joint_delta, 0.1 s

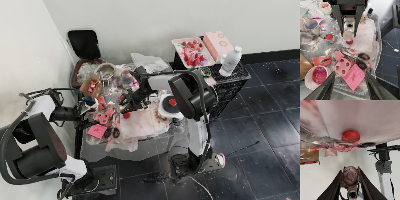R joints 26 113 71 -31 -55 112, 293 71 82, -22 81 -55, -97 -24 3, 37. L joints 19 87 54 -62 45 96, 256 193 107, 18 -68 -71, -97 -26 1, 63. Camera -123 -2 775, 54 -8 -84, -15 -99 0

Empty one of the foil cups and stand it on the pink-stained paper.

R524477566416582473494 L500500500500500500499
